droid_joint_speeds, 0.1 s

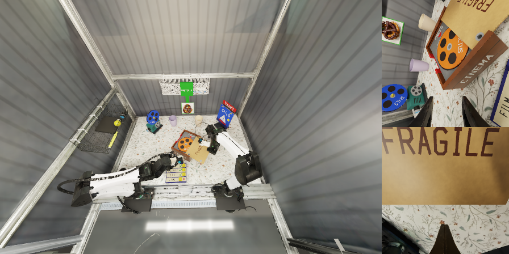R joints 19 87 68 -69 0 -41, 248 -215 127, 2 2 -100, 87 -50 0, 0. L joints -67 60 34 -12 -37 37, 209 70 170, 79 -34 -50, -59 -23 -77, 36. Camera -135 -67 901, 63 1 -78, -2 -100 -2

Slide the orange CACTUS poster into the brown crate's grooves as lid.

[0.00, 0.02, 0.01, 0.02, -0.01, 0.00, 1.00, 0.60, -0.27, 0.26, -0.55, 0.40, -0.02, 0.61]
